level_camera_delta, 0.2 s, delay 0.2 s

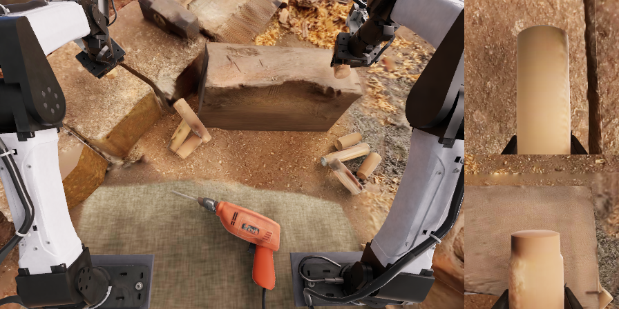R 307 529 470, 0 96 28, 100 2 -7, 42. L -352 570 477, -34 91 25, 62 1 78, 40. Camera 768, 1 93 36, 100 -2 0

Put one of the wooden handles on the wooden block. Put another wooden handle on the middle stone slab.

R497492508504495498482 L499495504501501499484
